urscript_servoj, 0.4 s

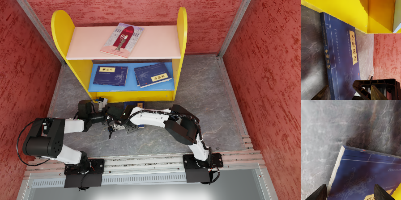R joints 65 117 86 -47 13 -46, 216 69 48, 29 8 -95, 90 33 30, 62. L joints -5 89 21 23 56 -43, 268 139 66, 31 -87 -39, 1 -41 91, 54. Camera -125 -50 919, 49 0 -87, -4 -100 -2
servoj([1.1390, 2.0423, 1.4932, -0.8118, 0.2270, -0.8067]) # right
rq_move(87) # right
servoj([-0.0915, 1.5601, 0.3722, 0.4078, 0.9853, -0.7481]) # left
rq_move(106) # left

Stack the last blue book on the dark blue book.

servoj([1.1174, 1.9931, 1.5786, -0.8735, 0.2827, -0.8222]) # right
rq_move(105) # left
